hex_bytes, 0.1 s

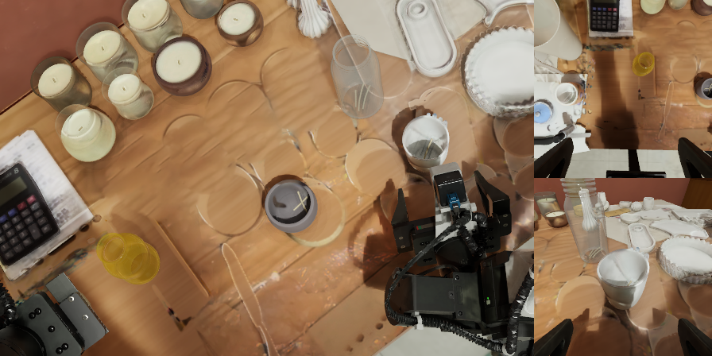R 39 851 285, -14 32 94, 99 -1 16, 94. L -364 610 84, -26 90 36, 82 1 57, 93. Camera 919, -20 92 34, 98 22 0

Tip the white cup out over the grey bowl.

8008008008008008000008008008007FE7F4801000
